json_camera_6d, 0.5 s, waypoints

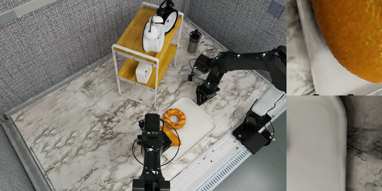R 272 31 1172, -24 74 62, 73 -28 62, 25. L 81 213 1043, 31 27 91, 75 -66 -6, 26. Camera 1062, 0 -53 -85
{"right": {"position": [0.272, 0.031, 1.172], "rotation": [-0.634, -0.607, 0.479, 0.735, -0.279, 0.618], "gripper": 0.025}, "left": {"position": [0.081, 0.213, 1.043], "rotation": [-0.589, -0.697, 0.410, 0.745, -0.664, -0.058], "gripper": 0.026}}

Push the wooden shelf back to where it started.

{"right": {"position": [0.229, -0.095, 1.222], "rotation": [-0.438, -0.892, -0.114, 0.535, -0.360, 0.764], "gripper": 0.044}, "left": {"position": [0.058, 0.099, 1.049], "rotation": [-0.392, -0.912, -0.124, 0.840, -0.299, -0.453], "gripper": 0.044}}
